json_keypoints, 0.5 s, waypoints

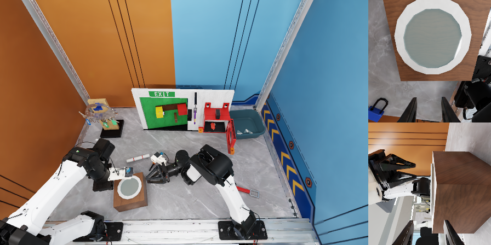R 195 102 95, -40 92 -1, 2 0 -100, 40. L 156 252 145, 1 -3 -100, -98 -19 0, 33. Camera -123 -69 888, 64 0 -77, -1 -100 -1
{"right": {"points": [243.1, -8.3, 96.0, 194.5, 101.6, 125.0, 195.4, 101.6, 65.5]}, "left": {"points": [154.8, 255.5, 264.6, 129.9, 246.6, 144.6, 181.7, 256.8, 144.8]}}

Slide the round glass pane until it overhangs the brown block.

{"right": {"points": [241.9, -7.2, 92.1, 192.9, 102.6, 120.9, 193.3, 102.3, 61.4]}, "left": {"points": [156.0, 254.6, 264.2, 130.1, 246.4, 144.3, 182.8, 256.6, 144.3]}}
